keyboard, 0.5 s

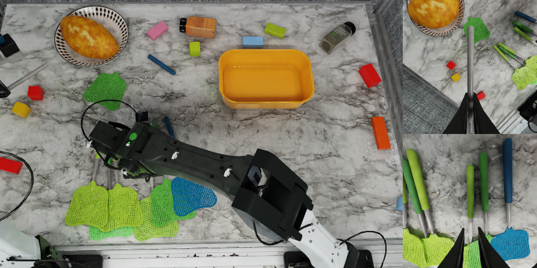R -113 809 229, -4 98 18, 99 1 14, 21. L -412 657 349, 26 94 21, 65 -1 -76, 8. Camera 850, 2 93 36, 100 -2 0

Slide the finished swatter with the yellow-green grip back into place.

R> f6 L> x8
